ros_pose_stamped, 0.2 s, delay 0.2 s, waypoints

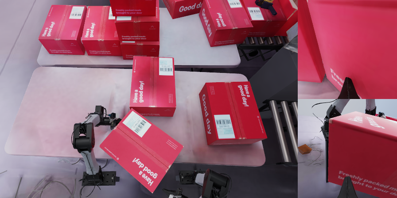R -68 -96 113, 47 87 -17, 88 -44 19, 0. L 355 158 83, 3 -98 -19, -100 -4 4, 0. Camera -17 0 1248, 42 -1 -91, -1 -100 1
right_pose: {position: {x: -0.0679, y: -0.0958, z: 0.1126}, orientation: {x: -0.618, y: -0.453, z: -0.581, w: 0.275}}
right_gripper: {position: 0.0000}
left_pose: {position: {x: 0.3555, y: 0.1581, z: 0.0834}, orientation: {x: 0.565, y: -0.524, z: 0.449, w: 0.452}}
left_gripper: {position: 0.0000}

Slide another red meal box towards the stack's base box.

right_pose: {position: {x: -0.0688, y: -0.0957, z: 0.1115}, orientation: {x: -0.614, y: -0.457, z: -0.580, w: 0.277}}
left_pose: {position: {x: 0.3285, y: 0.1338, z: 0.0913}, orientation: {x: 0.555, y: -0.514, z: 0.420, w: 0.502}}
